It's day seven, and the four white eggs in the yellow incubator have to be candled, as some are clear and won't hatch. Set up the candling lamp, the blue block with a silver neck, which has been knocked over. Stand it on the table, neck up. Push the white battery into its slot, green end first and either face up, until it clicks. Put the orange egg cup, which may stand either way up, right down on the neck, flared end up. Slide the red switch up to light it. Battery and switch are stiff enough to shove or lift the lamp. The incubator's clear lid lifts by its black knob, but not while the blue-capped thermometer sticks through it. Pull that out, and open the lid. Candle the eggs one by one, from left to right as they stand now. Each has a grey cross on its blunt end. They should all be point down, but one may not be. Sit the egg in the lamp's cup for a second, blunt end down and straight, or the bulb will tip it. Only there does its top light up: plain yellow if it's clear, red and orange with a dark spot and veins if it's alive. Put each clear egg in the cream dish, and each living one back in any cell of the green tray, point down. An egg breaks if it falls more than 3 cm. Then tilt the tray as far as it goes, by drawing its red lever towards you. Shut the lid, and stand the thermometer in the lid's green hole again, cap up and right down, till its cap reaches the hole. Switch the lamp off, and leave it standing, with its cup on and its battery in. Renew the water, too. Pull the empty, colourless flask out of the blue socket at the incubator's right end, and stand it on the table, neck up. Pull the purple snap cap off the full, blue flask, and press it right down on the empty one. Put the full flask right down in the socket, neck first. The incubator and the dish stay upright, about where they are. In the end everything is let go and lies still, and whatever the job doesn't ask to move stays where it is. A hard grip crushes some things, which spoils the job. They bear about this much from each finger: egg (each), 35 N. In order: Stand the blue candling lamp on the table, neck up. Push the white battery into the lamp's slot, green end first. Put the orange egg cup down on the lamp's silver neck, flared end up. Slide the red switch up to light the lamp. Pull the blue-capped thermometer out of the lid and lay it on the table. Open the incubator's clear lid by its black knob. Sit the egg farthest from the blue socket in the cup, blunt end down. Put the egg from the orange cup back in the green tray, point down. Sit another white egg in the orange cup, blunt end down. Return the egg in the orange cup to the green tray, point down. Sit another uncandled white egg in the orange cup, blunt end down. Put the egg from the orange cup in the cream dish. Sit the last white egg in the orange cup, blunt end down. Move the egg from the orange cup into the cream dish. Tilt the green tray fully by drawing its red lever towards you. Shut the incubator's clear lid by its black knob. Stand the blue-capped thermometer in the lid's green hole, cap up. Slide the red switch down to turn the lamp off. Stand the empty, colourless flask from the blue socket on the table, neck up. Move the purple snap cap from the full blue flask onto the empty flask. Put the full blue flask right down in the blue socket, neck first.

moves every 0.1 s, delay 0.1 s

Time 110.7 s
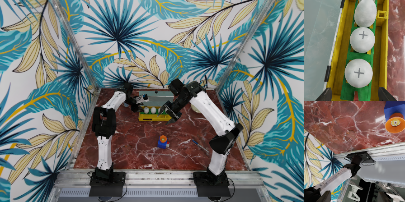C551 R515652338444580480571534439058 L485697391561579510514501401058

hold
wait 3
L506505499
L511510498
L511511497
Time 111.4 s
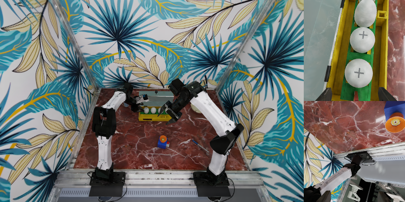C551 R515652338444580480571535439058 L486697391561579510514501401058

L512513498
L513512499
L513513499
L510512499
